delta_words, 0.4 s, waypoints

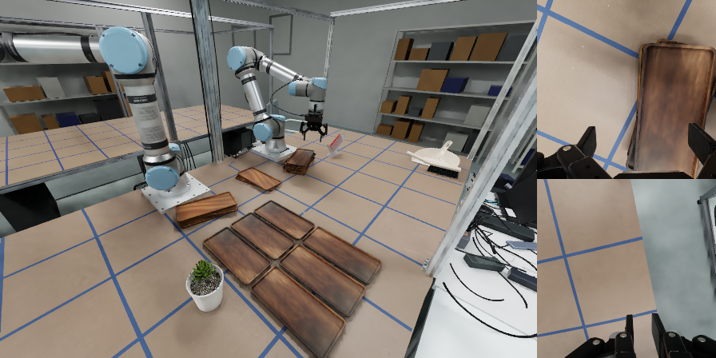R -902 246 627, 0 100 0, -57 0 82, 22. L 248 415 1159, -1 100 0, -96 -1 29, 87. Camera 592, 0 50 87, 100 0 0

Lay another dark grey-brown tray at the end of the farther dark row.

R away 1 tipaway 0 open 1 L left 17 down 27 away 17 cw 7 open 1
